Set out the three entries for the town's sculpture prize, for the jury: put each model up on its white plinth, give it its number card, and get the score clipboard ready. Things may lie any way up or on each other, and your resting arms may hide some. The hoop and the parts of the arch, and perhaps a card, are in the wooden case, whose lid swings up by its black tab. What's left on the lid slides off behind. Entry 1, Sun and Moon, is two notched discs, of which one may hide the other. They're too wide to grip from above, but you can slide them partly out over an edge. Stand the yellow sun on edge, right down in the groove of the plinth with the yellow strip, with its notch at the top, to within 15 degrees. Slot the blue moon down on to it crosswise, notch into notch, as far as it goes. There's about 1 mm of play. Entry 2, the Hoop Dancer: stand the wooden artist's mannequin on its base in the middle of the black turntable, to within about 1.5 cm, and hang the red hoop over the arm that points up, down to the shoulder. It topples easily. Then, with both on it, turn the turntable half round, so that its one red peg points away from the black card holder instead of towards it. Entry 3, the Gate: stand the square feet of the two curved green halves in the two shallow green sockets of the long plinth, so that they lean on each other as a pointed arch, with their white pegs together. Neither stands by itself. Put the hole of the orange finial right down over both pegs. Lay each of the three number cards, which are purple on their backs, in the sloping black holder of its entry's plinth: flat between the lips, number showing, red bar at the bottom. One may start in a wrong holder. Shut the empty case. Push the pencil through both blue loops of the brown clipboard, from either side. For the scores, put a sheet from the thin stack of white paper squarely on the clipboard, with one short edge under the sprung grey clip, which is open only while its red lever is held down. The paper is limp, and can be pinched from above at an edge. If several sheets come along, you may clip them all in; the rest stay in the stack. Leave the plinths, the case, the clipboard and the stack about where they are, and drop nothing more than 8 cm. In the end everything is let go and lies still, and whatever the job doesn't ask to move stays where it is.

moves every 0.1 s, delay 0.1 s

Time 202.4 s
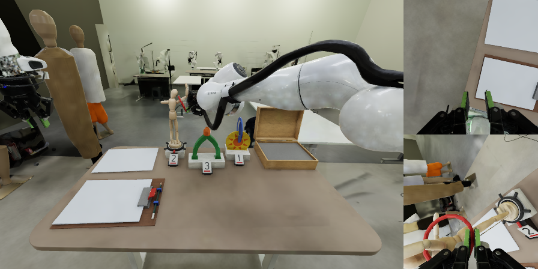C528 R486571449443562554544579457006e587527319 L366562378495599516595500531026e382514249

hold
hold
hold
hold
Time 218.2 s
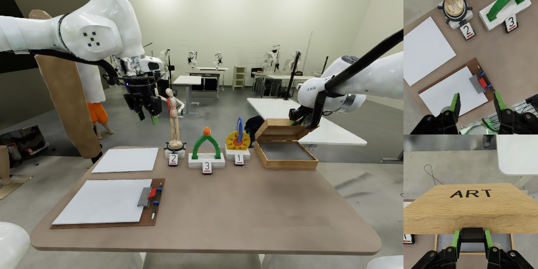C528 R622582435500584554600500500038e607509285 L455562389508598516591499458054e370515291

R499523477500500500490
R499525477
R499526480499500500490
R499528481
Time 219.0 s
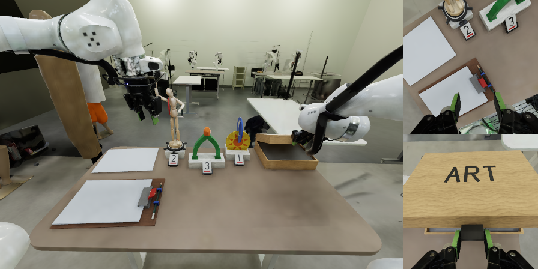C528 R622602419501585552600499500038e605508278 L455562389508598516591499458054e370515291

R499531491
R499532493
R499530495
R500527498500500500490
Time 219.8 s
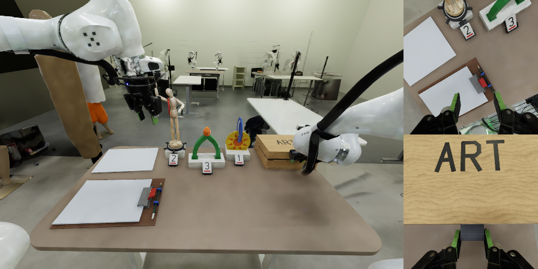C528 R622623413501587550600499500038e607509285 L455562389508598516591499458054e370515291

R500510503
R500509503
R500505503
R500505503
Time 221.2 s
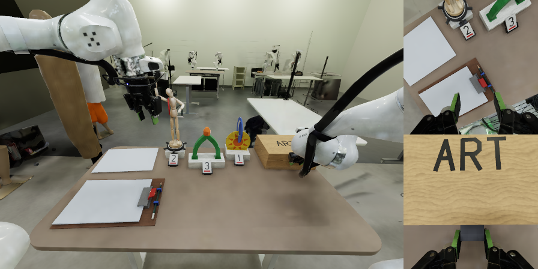C528 R622626413501586551600499500038e607510287 L455562389508598516591499458054e370515291

R499502489
R499502489
R499502491
R499502490
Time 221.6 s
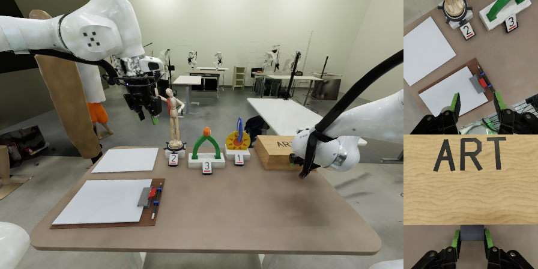C528 R622626410501586551600500499038e607509285 L455562389508598516591499458054e370515291

R498502488
R498502488
R499502490
R499502493
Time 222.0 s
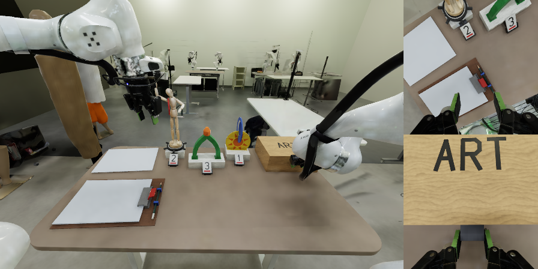C528 R621626408501586551600499499038e606509283 L455562389508598516591499458054e370515291

R500502496
R500502496
R500502496
R500502496
R500502496
R500502496
R500502496
R500501498500500500517
R500500501500500500517
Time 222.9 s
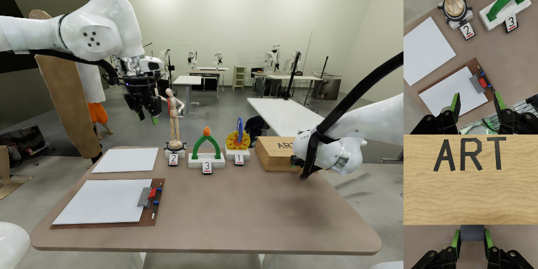C528 R621626407501586551600499499037e606509283 L455562389508598516591499458054e370515291

R500500501500500500517
R501500501500500500511
R501489495
R501477490
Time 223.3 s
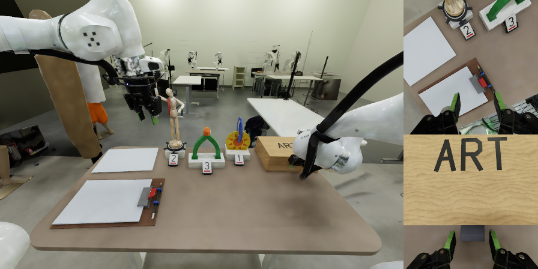C528 R621625407500586551600500500053e605509280 L455562389508598516591499458054e370515291

R499466485
R498467483
R495462480495501500500
R493454476491501500500
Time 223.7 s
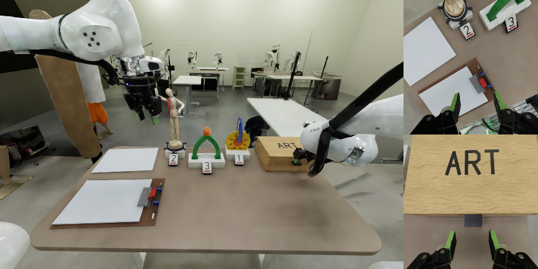C528 R620612402500587550600500500053e602508268 L455562389508598516591499458054e370515291

R491443472488500499500
R490443472488500500500
R490447472488500500500
R490446474488500500500
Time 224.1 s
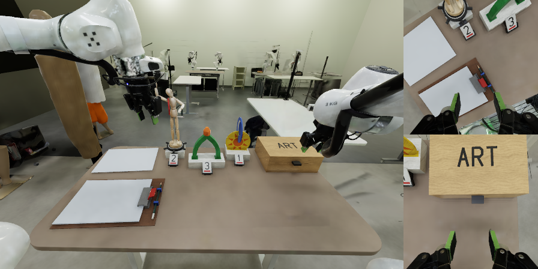C528 R617590390501593535600499500053e595511252 L455562389508598516591499458054e370515291

R491450475489500501500
R492454478490500501500
R495468485493500501500
R495476490495500500500
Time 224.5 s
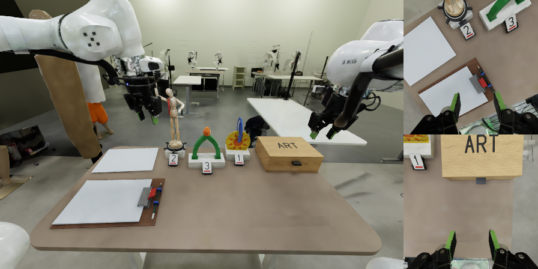C528 R613569379500598520600500500053e593512248 L455562389508598516591499458054e370515291

R497490497
R499497501
R500502503
R500502502
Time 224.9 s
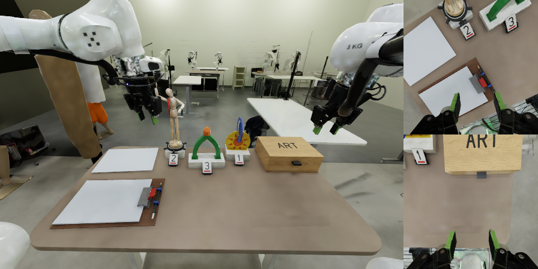C528 R612566378500598517600500500053e594512248 L455562389508598516591499458054e370515291

hold
hold
hold
hold
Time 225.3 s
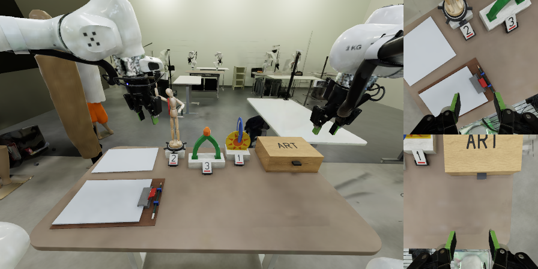C528 R612566378500598518600500500053e594512249 L455562389508598516591499458054e370515291

hold
hold
hold
hold
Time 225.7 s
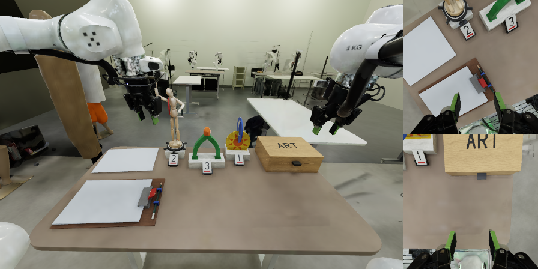C528 R612566378500598518600500500053e594512248 L455562389508598516591499458054e370515291

hold
hold
hold
hold
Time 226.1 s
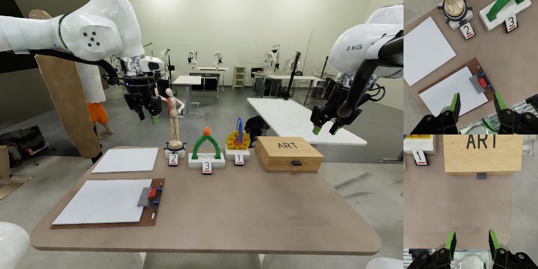C528 R612566378500598518600500500053e594512248 L455562389508598516591499458054e370515291

hold
hold
hold
hold
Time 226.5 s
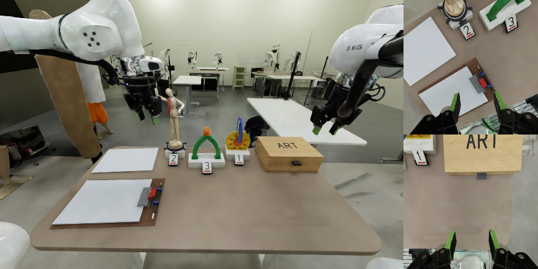C528 R612566378500598518600500500053e594512248 L455562389508598516591499458054e370515291

done
